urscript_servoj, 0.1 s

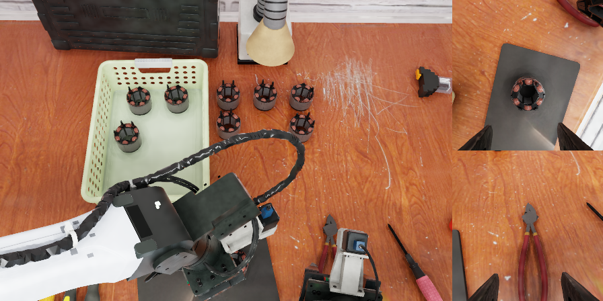R joints 75 74 29 -46 46 90, 147 -171 56, 70 -13 -70, -17 -99 1, 61. L joints -60 90 60 -42 2 4, 163 10 85, 10 -28 -96, -91 -42 2, 67. Camera 1 10 732, 48 -2 -88, -1 -100 2
servoj([1.3120, 1.2847, 0.4975, -0.7945, 0.8046, 1.5655]) # right
rq_move(85) # right
servoj([-1.0502, 1.5793, 1.0552, -0.7406, 0.0358, 0.0773]) # left
rq_move(67) # left

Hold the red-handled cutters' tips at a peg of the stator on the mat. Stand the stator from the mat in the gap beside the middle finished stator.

rq_move(82) # right
servoj([-1.0320, 1.4523, 0.9419, -0.5490, 0.0806, 0.1756]) # left
rq_move(65) # left
